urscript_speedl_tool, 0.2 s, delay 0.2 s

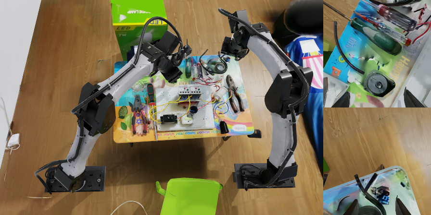R 318 798 558, 8 93 35, 96 2 -27, 45. L 58 779 448, 38 89 26, 55 1 -83, 68. Camera 854, 1 94 34, 100 -1 0

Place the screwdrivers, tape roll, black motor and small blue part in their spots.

speedl(in_tool([-0.006, -0.001, 0.020, 0.00, 0.00, 0.00]), a=5) # right
rq_move(133) # right
speedl(in_tool([-0.013, 0.000, 0.022, 0.00, -0.03, 0.01]), a=5) # left
rq_move(68) # left
